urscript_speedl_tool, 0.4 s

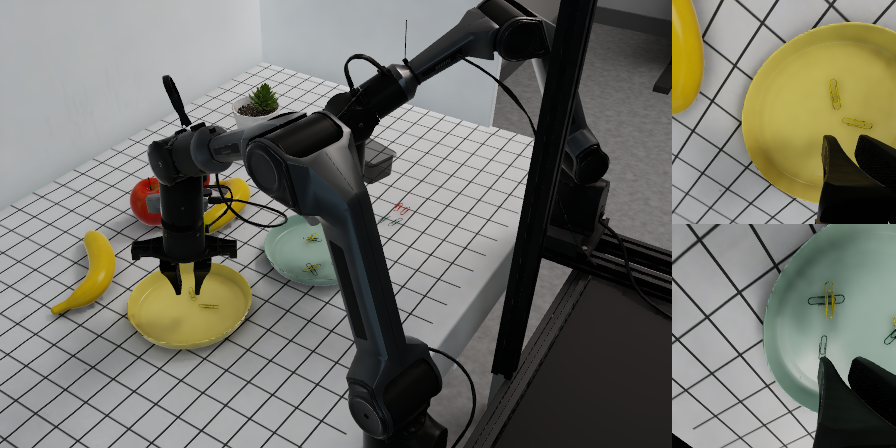R 11 730 948, -5 100 -2, -38 0 93, 19. L -212 724 832, -6 100 6, 99 5 10, 20. Camera 776, 0 59 81, 100 -1 0

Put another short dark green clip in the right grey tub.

speedl(in_tool([0.003, 0.000, 0.001, 0.00, 0.00, 0.00]), a=5) # right
rq_move(202) # right
speedl(in_tool([0.000, 0.000, 0.000, 0.00, 0.00, 0.00]), a=5) # left
rq_move(202) # left
